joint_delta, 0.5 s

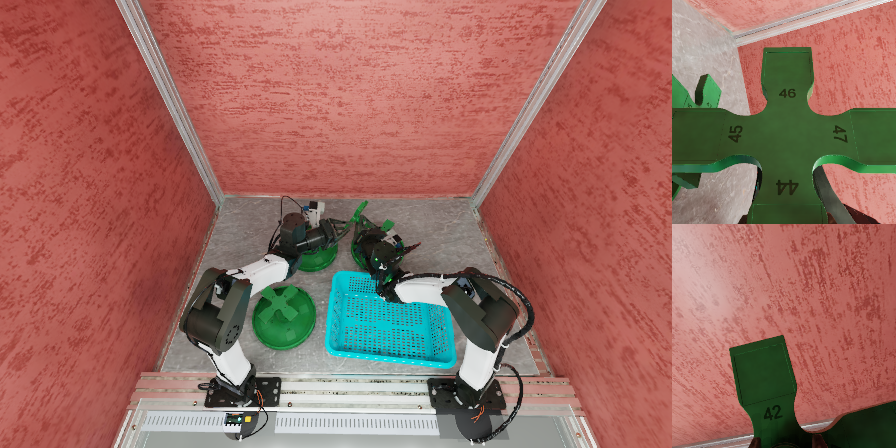R joints 42 107 53 59 28 107, 439 -27 223, 97 22 7, -1 34 -94, 25. L joints -23 99 57 35 40 -68, 408 21 227, 46 -88 -10, -21 -22 95, 32. Camera -110 55 878, 63 0 -77, 0 -100 0

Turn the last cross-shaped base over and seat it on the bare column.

R500500502504500503524 L500500501495500499468
